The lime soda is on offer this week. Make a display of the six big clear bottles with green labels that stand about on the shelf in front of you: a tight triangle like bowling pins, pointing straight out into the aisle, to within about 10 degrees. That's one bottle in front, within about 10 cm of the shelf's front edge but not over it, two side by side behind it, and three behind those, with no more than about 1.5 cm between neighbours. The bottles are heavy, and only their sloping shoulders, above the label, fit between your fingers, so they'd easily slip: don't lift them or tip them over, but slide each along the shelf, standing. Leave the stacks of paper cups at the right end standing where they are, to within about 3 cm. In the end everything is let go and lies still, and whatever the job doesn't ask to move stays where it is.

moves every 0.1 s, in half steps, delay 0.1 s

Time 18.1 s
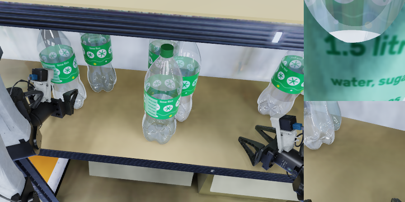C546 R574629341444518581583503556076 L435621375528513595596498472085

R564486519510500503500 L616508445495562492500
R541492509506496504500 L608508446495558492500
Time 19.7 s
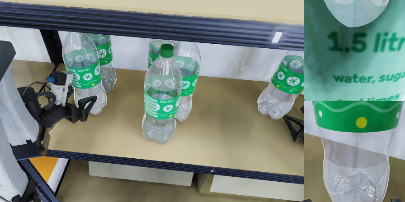C546 R615626360456506590590499544076 L452621371553512584584498447085

R498502500496500506500 L616500440498564494500
L622500437497566492500
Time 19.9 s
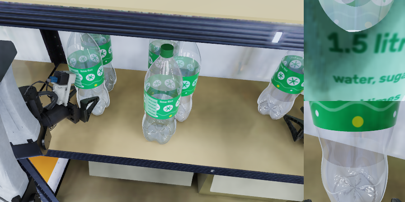C546 R615626360456506590590500544076 L455621371557513581582498443085

L620502437497566492500
L612502440497564492500
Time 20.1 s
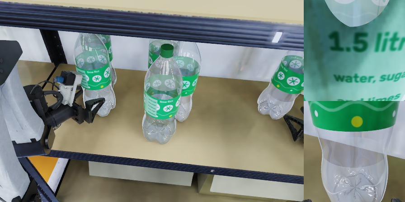C546 R615626360456506590590501544076 L460621369563513577578498437085

L602500447499560492500
L596500447499556492500
